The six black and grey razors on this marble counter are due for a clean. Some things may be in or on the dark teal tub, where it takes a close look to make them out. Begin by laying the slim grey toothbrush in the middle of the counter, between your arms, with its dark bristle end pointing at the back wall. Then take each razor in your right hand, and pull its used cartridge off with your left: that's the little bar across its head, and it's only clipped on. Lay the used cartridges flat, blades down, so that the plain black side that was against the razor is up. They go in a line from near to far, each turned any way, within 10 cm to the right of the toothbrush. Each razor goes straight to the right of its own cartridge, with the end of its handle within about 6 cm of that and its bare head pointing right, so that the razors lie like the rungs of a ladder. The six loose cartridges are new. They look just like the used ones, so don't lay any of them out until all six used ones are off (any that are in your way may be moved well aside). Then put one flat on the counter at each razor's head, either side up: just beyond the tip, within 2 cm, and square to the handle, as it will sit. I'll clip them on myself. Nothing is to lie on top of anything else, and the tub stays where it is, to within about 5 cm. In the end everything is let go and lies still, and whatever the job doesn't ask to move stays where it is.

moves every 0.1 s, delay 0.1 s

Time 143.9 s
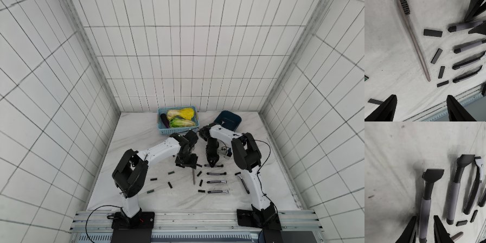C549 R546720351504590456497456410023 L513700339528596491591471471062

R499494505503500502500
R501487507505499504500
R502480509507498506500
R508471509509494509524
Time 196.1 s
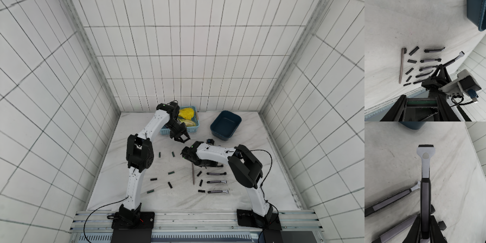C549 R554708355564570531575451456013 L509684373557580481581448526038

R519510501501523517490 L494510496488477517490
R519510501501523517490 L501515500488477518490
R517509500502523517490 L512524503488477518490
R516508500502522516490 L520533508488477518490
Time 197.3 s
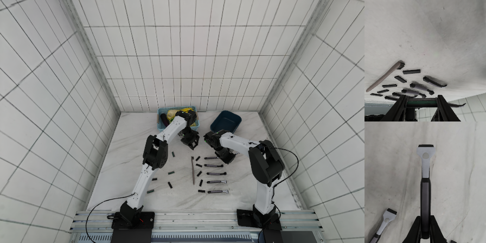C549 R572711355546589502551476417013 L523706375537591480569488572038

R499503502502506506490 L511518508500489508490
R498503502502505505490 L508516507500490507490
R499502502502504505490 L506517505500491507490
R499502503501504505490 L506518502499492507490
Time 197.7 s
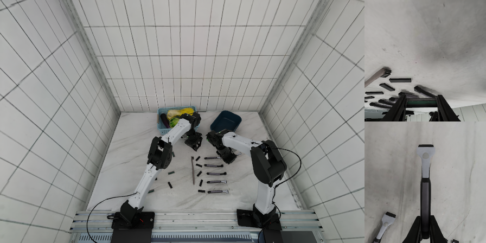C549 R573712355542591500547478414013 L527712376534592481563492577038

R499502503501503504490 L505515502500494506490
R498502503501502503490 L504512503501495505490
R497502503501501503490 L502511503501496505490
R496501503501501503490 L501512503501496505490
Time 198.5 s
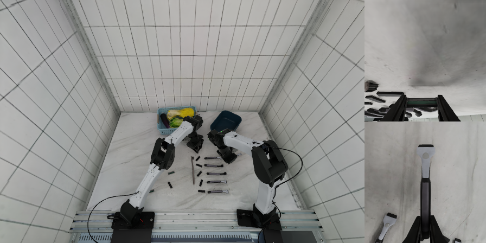C549 R573713355539592500545481413013 L529719377532593480560496580038

L499504500501498504490
L499505500501498504490
L498504499500498504490
L498505499500498504490
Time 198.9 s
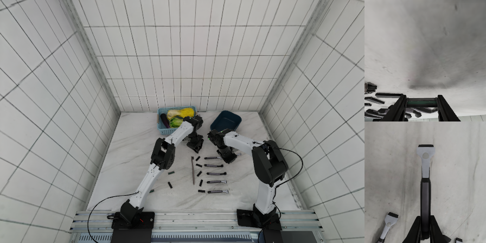C549 R573712355538592500545481413013 L529719377532593481559496580038

L498504499500498504490
L498504499500499503490
L499503499
L499502499
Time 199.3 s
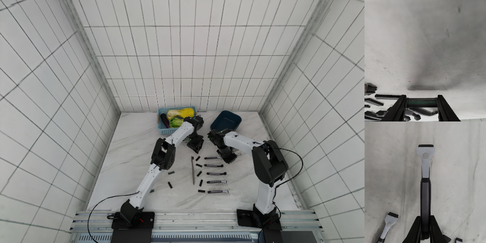C549 R573712355538592500545481413013 L529720377530594482558497581038

hold
hold
L500498500
L500498500
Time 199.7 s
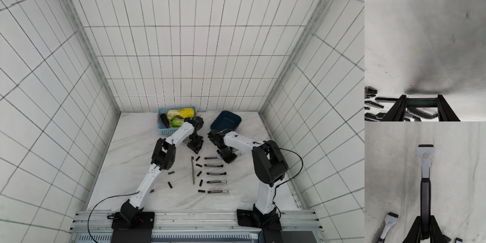C549 R573712355538592500545481413013 L529721377529594481558498581038

L501498500
L501498501500500500514
L500498501500500500512
L500499500500500500511
L499501498
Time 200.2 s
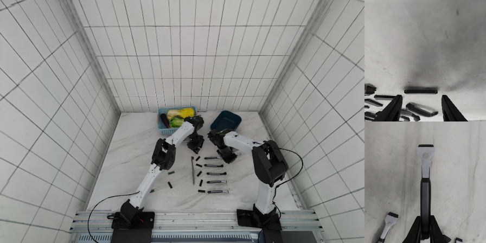C549 R573712355538592500545481413013 L529720377529594482558497581049

L499502498
L499502498
L498499499
L498495499500500500500
L497486500502500499500
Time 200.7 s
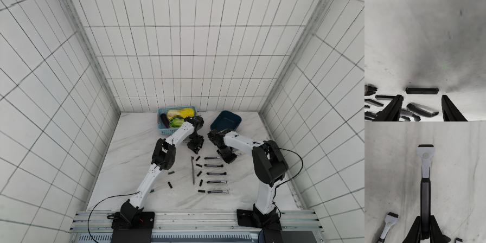C549 R573712355538592500545481413013 L529720377529594481558498581049

L495478501503500498500
L490463501507502497509
L485450500510504497509
L489452503511504496505
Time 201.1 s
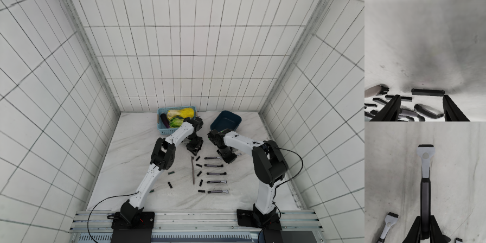C549 R573712355538592500545481413013 L526719373526594479559502581054

R498500501500502500490 L486451503513506496500
R496499502499503501490 L479457500513508497500
R494499502499504501490 L473463494511509499500
R490499503497507502490 L471462493513510499500
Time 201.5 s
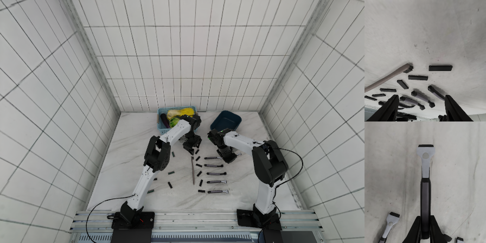C549 R572711356537593501543483411013 L519708369525595482563498577057

R487502501495509503490 L471462492514511499500
R484504500493511503490 L470464488513511500500
R480506500492514504490 L469468487513512500500
R477506501491516504490 L468473485513512500500
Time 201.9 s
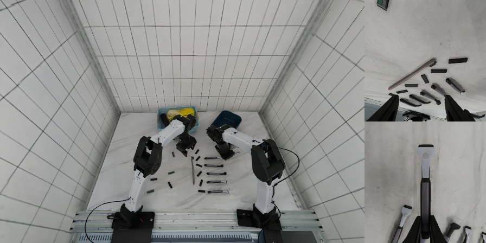C549 R568709359534594499537486408013 L511701363522597485570495572057

R474505502490517504490 L467476484512512500500
R472506505491517505490 L468479483513511500500
R470508506491517505490 L468481483513511500500
R470509507491517505490 L468484482512511501500
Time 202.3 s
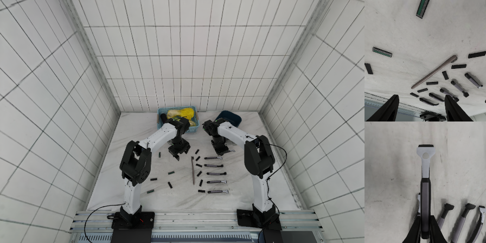C549 R560708365526596492523486404013 L500697353517598488577494564057

R470512510492515505490 L469487483512511501500
R470514511493513504490 L469491482511511501500
R471516512494511504490 L468494480511511501500
R476519508494508503490 L469496480511511501500
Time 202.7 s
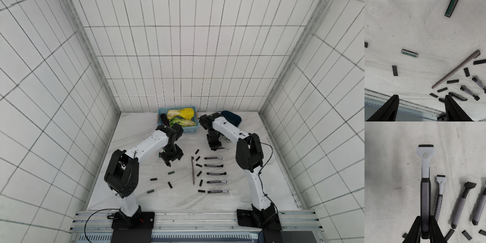C549 R550709375517598490508488401013 L488696342513599491583494555057

R480522504493506502490 L470498481511511502500
R484524501493504501490 L471500481511511502500
R488524498493502500490 L471504481510511502500
R491524494492501499490 L471507481510511502500
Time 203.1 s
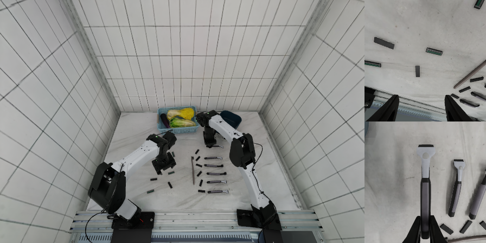C549 R545712380513599489502489401013 L478697331509599495588495547057

R494523492492500498490 L472508482510511502500
R494521492493500498490 L473510482510510502500
R496519490493499498490 L474512483509510502500
R496517490493499498490 L476513485509510502500
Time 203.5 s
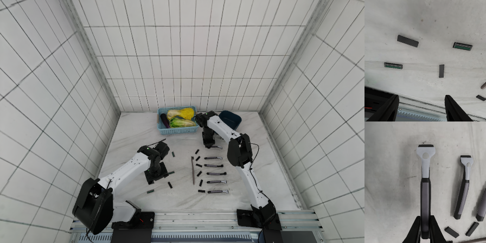C549 R544715380513598487501487401013 L469702321505600497592496539057

R496516490494499499490 L483509493508508502500
R496516491494499499490 L487507496508507501500
R496516490494499499490 L489506499508506501500
R496516491494499499490 L489507498507506501500
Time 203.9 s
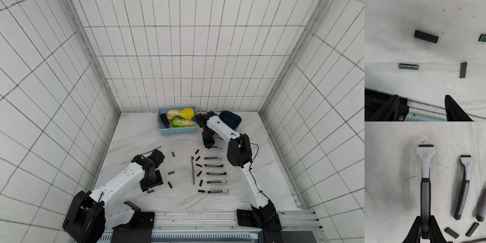C549 R544715380513598487501487401013 L464706316503600499594498533057

R496516491494499499490 L490506499507505500500
R496516491494499499490 L492505501506504500500
R497514491494499499490 L494503503506503500500
R498509493496499499490 L496502504506503500500
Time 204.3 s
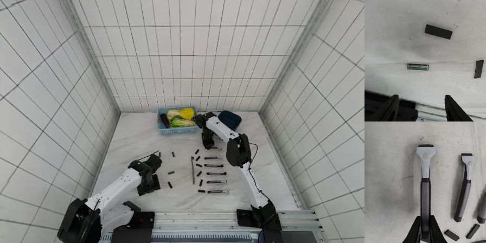C549 R543718379514598484502483401013 L460709312501600500595499530057

R500502496 L496502504506503500500
R501498499 L495503503506503500500
R501498500 L496503503506503500500
R501498500 L497501505506503499500
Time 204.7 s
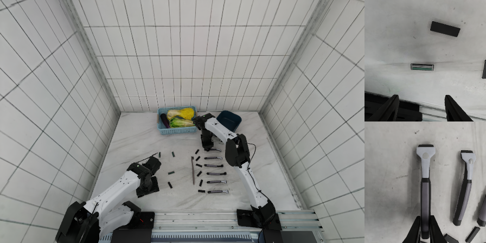C549 R543719377515597482502481402013 L459711311500600501596500528057

R500498501 L499499507505502499500
R500499502 L500498508505502499500
R500499502 L500498508505502499500
L501498508505501499500
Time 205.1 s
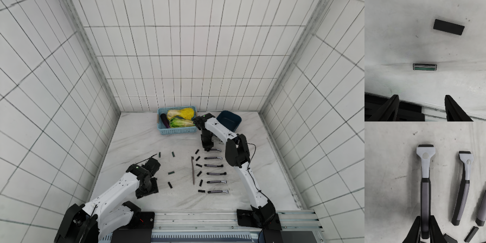C549 R543719377515597482502481402013 L458711310500600501596500527057

L501498508505501499500
L500498507504501499500
L500499505503501500500
L500499503
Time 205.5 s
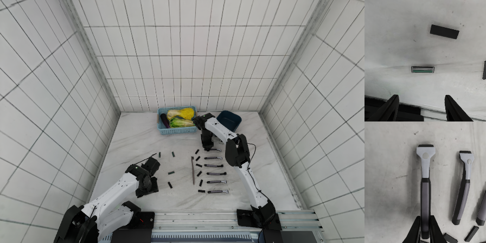C549 R543719377514597482502481402013 L458710312501600505596498526057

hold
hold
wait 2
R500500500500500500514
R500500500500500500511
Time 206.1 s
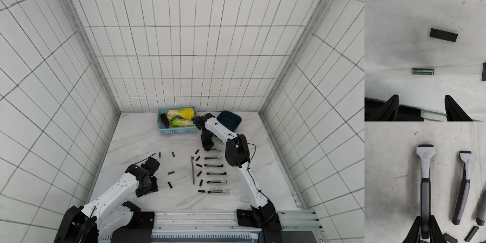C549 R543719377514597482502481402013 L458710313500600506596498526057

R500500500500500500508
hold
hold
hold
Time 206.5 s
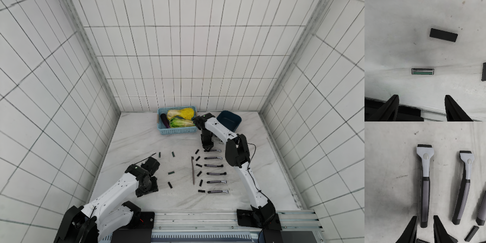C549 R543719378514597482502481402022 L458710313500600506596498526057

hold
R500497501501500500500 L500504501499500499500
R499493501502500501500 L500508502
R498488502503500502500 L499516504496500499500
R497484503504500502500 L499521505495500499500
R497483503504500502500 L500517505496500498500
R497481504505500503500 L502515505498501497500
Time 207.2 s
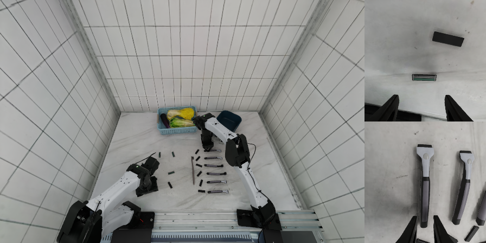C549 R543719378514597482502482402022 L457715313499600501596501527057

R497480503505500503500 L503512505499501496500
R497479503505500503500 L502513503498500497500
R497479503505500503500 L502511502498500498500
R497481503505500502500 L502510501
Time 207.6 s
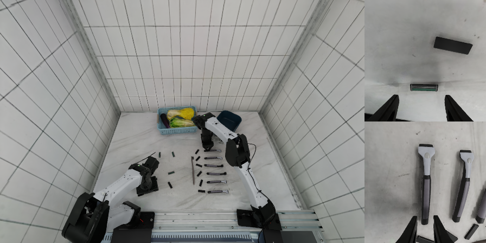C549 R543717378514598483502483402022 L457719315500600500596500526057

R497482502504500502500 L502510501
R497483502504500502500 L502510499
R498483502504500502500 L502510499
R498483502504500502500 L502508499
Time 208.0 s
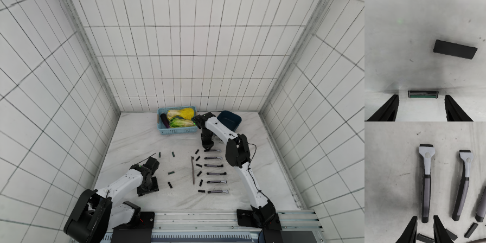C549 R543717378513598484502483401022 L457721315500600500597499526057

R498485502504500502500 L502506499
R498490501 L501504499
R499497500 L501504499
R500504499 L501504498
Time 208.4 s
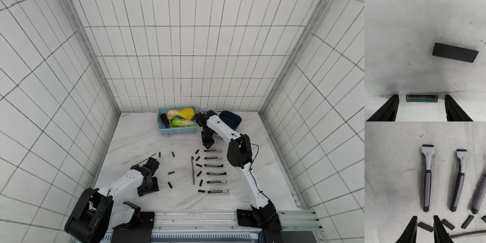C549 R542711379511599488503488401022 L458722315501600501597499526057

R501506499 L501503497
R501506499 L500503497
R500505499 L500503498
R500504500 L500503498
